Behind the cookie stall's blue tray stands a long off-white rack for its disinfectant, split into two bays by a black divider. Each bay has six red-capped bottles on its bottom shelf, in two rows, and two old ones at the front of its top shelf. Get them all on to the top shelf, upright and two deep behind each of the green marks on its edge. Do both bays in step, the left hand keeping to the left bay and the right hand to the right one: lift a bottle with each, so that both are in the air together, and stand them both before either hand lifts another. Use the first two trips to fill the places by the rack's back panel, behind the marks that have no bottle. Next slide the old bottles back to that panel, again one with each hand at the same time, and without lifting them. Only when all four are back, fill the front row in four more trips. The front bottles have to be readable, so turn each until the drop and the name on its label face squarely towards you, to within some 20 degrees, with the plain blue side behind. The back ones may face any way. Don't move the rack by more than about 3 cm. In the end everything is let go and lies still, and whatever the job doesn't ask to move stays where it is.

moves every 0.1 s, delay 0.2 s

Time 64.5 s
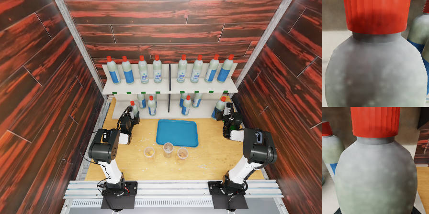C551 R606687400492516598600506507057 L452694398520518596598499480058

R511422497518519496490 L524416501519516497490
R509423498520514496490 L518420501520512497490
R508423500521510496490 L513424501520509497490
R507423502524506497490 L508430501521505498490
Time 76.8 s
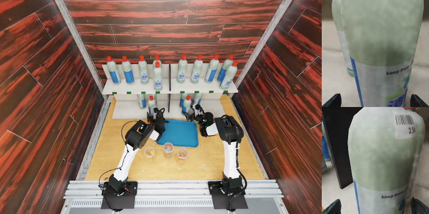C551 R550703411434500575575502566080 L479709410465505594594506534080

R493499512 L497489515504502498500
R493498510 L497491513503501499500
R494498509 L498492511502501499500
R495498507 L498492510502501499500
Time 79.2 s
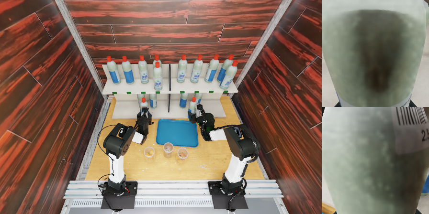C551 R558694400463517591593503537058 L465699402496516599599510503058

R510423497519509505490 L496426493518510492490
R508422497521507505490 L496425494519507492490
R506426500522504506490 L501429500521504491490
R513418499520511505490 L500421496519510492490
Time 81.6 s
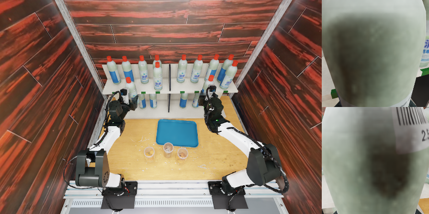C551 R573641399514500599599500486058 L453647400538503592592500462058

R519492517496517500490 L502483513497518500490
R511516517493511499490 L503507514494513500490
R506529516491506498490 L502521513492508500490
R503528516492504498490 L500520513493505500490
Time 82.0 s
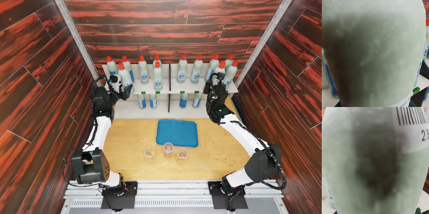C551 R580625401533495594594504467058 L451630402553498585585503447058

R501519514495502499490 L498511511496502500490
R500512511 L497504509
R500509509 L497502507
R500510508 L497502507
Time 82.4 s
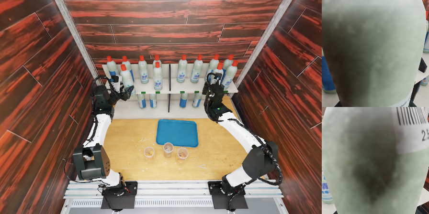C551 R580630402535501594594499465058 L452634403556504582583498444058

R500511508 L497503507
R500511509 L497503507
R499510508 L497503507
R499507506 L497503505
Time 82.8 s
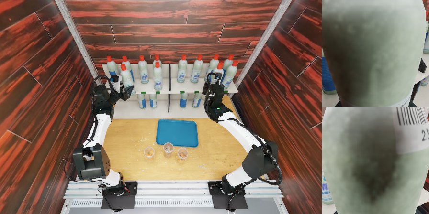C551 R580630403536501593593499464058 L452634403557503582582498443058

R500501503 L498501503
R501496500 L500498501
R501495499 L501496499
R501496499 L501496499
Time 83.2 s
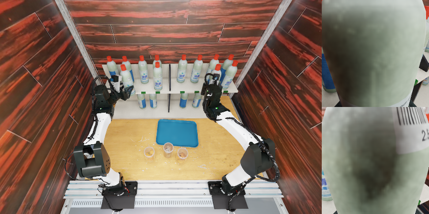C551 R579633405536503593593498464058 L451636405556505582583497444058

R500497499 L501497499
L501498499
hold
hold
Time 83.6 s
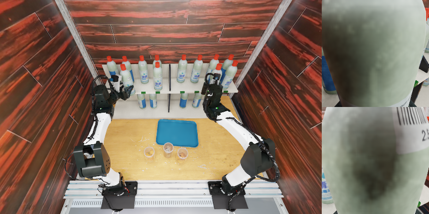C551 R580632405536502593593499464058 L451635405556503583583498444058

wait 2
R505500504500503500490 L497501504500502500490
R511500509500506500490 L494502508500504500490
R517500521500511500490 L490504519501508500490
R520504531500516500490 L486507529500511500490
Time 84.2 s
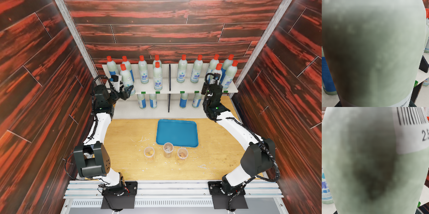C551 R580632405537501593593500463058 L451634405558503581581499442058

R520511536499518499490 L486512533499512499490
R518518535497518499490 L487515531498513499490
R516519530497516499490 L491515525498512499490
R516517526497515499490 L493512521498511499490
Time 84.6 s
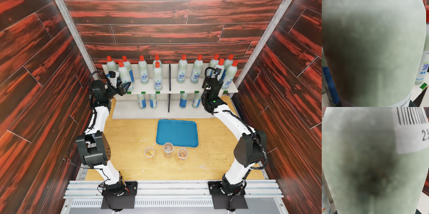C551 R585631416550499587587502450058 L446636416565501576576501435058

R514518518497512499490 L495514514498508499490
R511521513497510499490 L497518508497506499490
R507525507496507498490 L498521504496503499490
R504526505496505499490 L499522503496502498490
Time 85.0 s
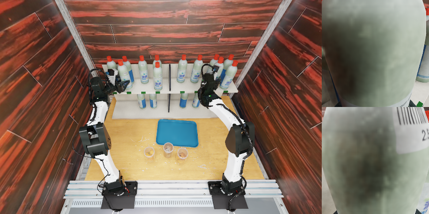C551 R588635424559498581581502441058 L444639422572500570570502428058

R502523503497503499490 L499521503496500498490
R502522502497502499490 L499524503495500498490
R501524503496502498490 L499527504493500498490
R501526503494502498490 L499528504492500497490
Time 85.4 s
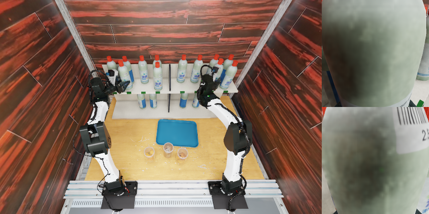C551 R589636424561497579579504439058 L444639422573498568568505427058

R501526503493502498516 L499527504491499497516
R500526503493501498516 L499526504491499497516
R500527503492501498512 L499526504491499497512
R500535504488501496500 L499533504486500496500
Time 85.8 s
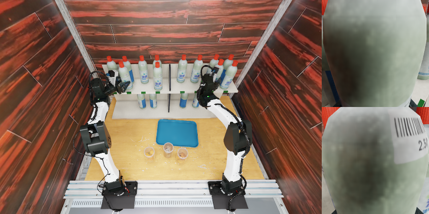C551 R589634424561493579579509439072 L444637422574496568568510427072

R491539498485501495500 L493536499484500495500
R483540493484500495500 L487537493483500495500
R477540481483500495500 L480535481484500495500
R471535471484500495500 L475526470486500496500
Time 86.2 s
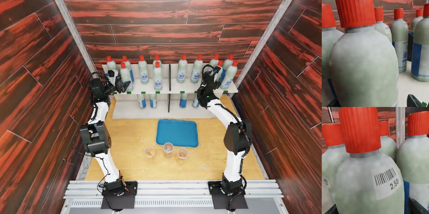C551 R589634424562492578578512439073 L444639422574496567567510427073

R477529474486501495500 L482516473489500497500
R485531474487500495500 L493520470491502497500
R491541475487499495500 L501532468491503497500
R492549476485498494500 L503543469489503496500
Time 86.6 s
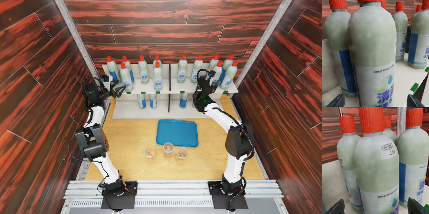C551 R580634415560493580580511441073 L436640413572497569569509428073

R489552475487497494508 L502546471490503496509
R487554475488495494508 L501546473491503496509
R489558472488495494505 L503549472492504496505
R492547481488496494500 L502538481492503496500
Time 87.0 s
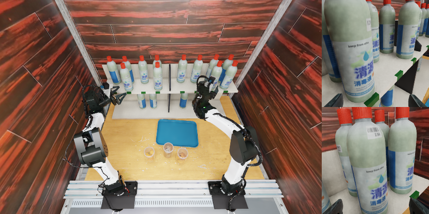C551 R579642407558494581582509443080 L438650403575498566566507425081

R491549487489496494500 L504540488492503496500
R490553491490495494500 L506544493493503496500
R488566490488494493500 L507557494491504496500
R490558493487495493500 L506554497489504495500
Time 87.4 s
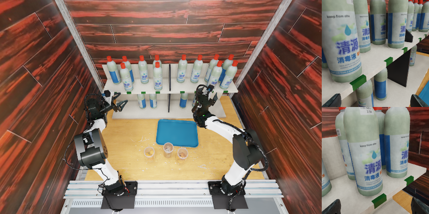C551 R578649401555493583583511445081 L440657398577497564564509424081

R489557502488495493500 L506557504488504495500
R489562509488495493500 L508557507489504495500
R488576513486494492500 L512565510489505495500
R490573511484495491500 L510556507487504495500
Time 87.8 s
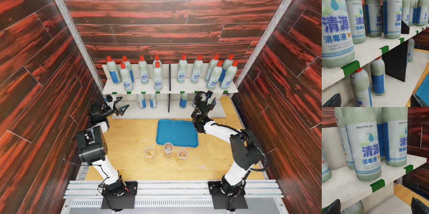C551 R576655399553491584584514448081 L441667398579496561561511422081

R493559507484496491500 L508542503488503495500
R495555509486496492500 L506540506489503495500
R496564515486496492500 L507551512489504495500
R495578520484496491500 L508565518486505495500
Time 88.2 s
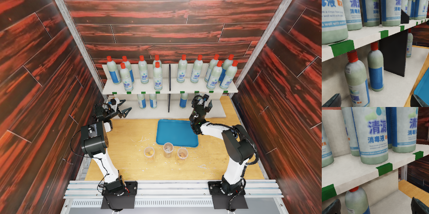C551 R574664402550491586586513451081 L443675400581495559559512420081

R496571516483497491500 L507554514486503495500
R496552510485497492500 L505535507488502496500
R494545512488497493500 L505532511490502496500
R492553518489496494500 L506542521489504496500
